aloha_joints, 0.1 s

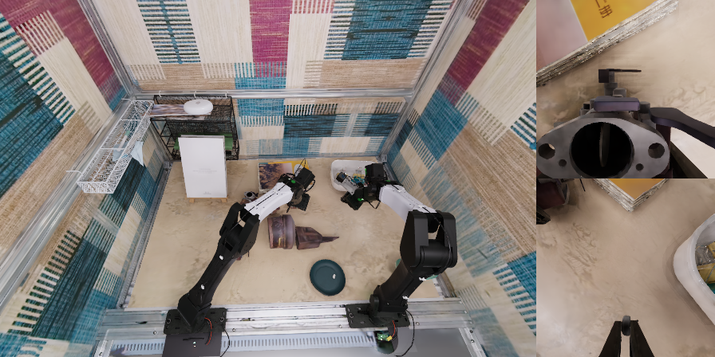R joints -4 100 70 -33 -22 -45, 416 -272 91, 42 35 -84, 71 -70 7, 7. L joints -43 143 128 -52 -8 -17, 438 -72 36, 36 -15 -92, -41 -91 -1, 67. Camera -111 54 895, 63 -1 -78, -3 -100 -1
[-0.755, 2.501, 2.238, -0.907, -0.142, -0.303, 0.75, -0.077, 1.748, 1.227, -0.582, -0.381, -0.788, 0.07]

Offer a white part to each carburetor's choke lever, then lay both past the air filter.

[-0.754, 2.499, 2.224, -0.889, -0.135, -0.301, 0.56, -0.077, 1.748, 1.227, -0.583, -0.381, -0.788, 0.00]
